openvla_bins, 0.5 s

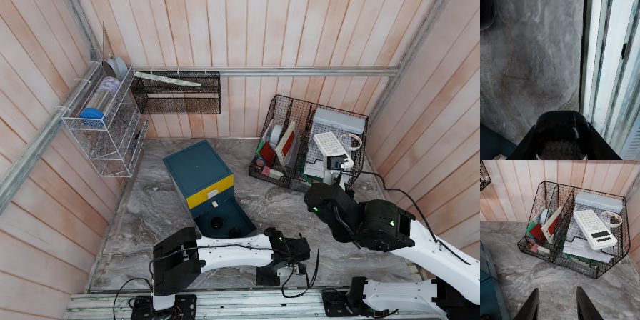R 221 63 640, 4 -43 90, 100 2 -4, 38. L 80 373 763, -3 64 77, -3 77 -64, 47. Camera 888, 0 -63 -78

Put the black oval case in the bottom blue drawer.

128 128 128 128 128 128 100 82 83 132 130 99 84 111
